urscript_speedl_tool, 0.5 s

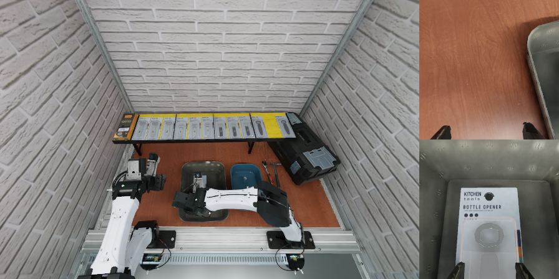R -41 808 325, -1 75 66, 100 -3 4, 46. L -235 724 350, 11 82 56, 98 -1 -18, 60. Camera 886, 1 78 63, 100 -1 0

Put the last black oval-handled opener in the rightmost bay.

speedl(in_tool([0.120, 0.140, -0.069, 0.00, 0.00, 0.00]), a=5) # right
rq_move(130) # right
speedl(in_tool([0.000, 0.000, 0.000, 0.00, 0.00, 0.00]), a=5) # left
rq_move(82) # left
